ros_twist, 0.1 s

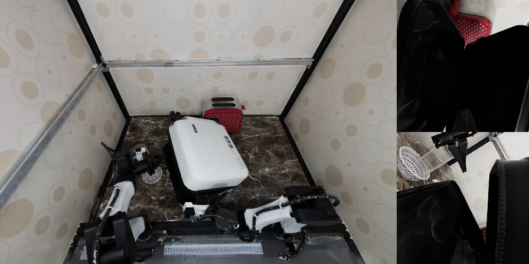R 131 68 176, 81 58 -9, 34 -34 87, 0. L 293 235 180, 64 -73 -25, 26 -10 96, 0. Camera -131 69 870, 64 -1 -76, -1 -100 0

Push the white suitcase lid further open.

right_twist: {linear: {x: 0.000, y: 0.000, z: 0.000}, angular: {x: 0.00, y: 0.00, z: 0.00}}
right_gripper: {position: 0.000}
left_twist: {linear: {x: 0.033, y: -0.019, z: 0.000}, angular: {x: -0.01, y: -0.05, z: 0.05}}
left_gripper: {position: 0.000}
